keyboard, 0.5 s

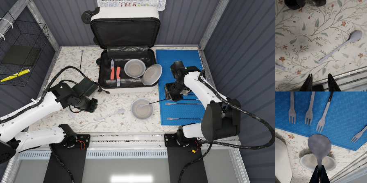R 176 724 389, -23 97 1, 30 8 -95, 5. L -229 698 325, 11 96 26, 96 -3 -29, 27. Camera 827, 1 86 52, 100 -1 0

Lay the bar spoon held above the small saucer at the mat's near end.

R> d59 f11 s10 k1 e6 l1 x5 L> a35 f15 w3 i2 q13 j3
